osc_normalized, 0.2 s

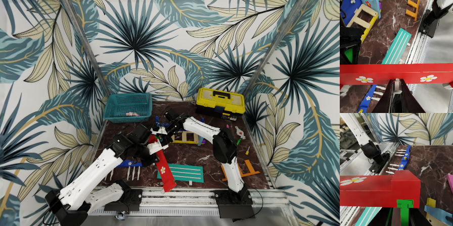R 257 134 155, -43 74 -52, 90 37 -21, 24. L 133 120 224, 4 -53 -85, -90 -38 19, 17. Camera -114 68 893, 63 -1 -78, 0 -100 2

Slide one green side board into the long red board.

[-0.013, 0.007, -0.011, -0.026, -0.009, 0.004, 0.48, 0.003, 0.003, -0.002, -0.005, 0.008, 0.002, 1.00]
